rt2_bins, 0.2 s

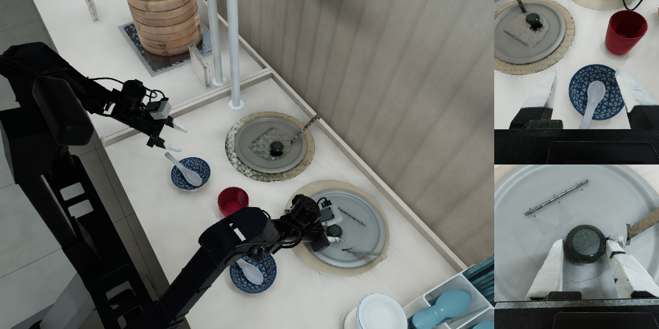R 537 -377 21, 78 -30 -55, -35 -94 1, 44. L 316 44 172, 59 -64 -49, -74 -67 -2, 63. Camera 113 -559 920, 33 47 -82, 81 -59 -1

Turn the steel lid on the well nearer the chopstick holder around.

0 127 132 128 128 128 99 179 134 148 133 126 126 135 96
